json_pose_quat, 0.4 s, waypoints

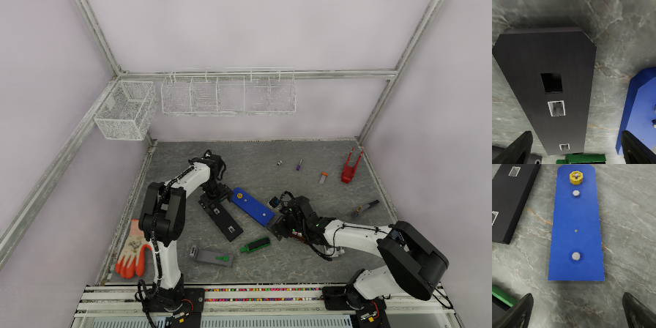R 268 -58 49, 47 53 -70, 76 -65 1, 89. L 328 166 50, -11 -19 -98, 62 -78 8, 85. Camera -118 54 881, 63 0 -78, -1 -100 -1
{"right": {"position": [0.268, -0.058, 0.049], "rotation": [0.156, -0.839, -0.386, -0.351], "gripper": 0.089}, "left": {"position": [0.328, 0.166, 0.050], "rotation": [0.072, 0.940, 0.322, -0.082], "gripper": 0.085}}

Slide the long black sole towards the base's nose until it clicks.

{"right": {"gripper": 0.091}, "left": {"position": [0.305, 0.169, 0.041], "rotation": [0.046, 0.933, 0.334, -0.123], "gripper": 0.086}}
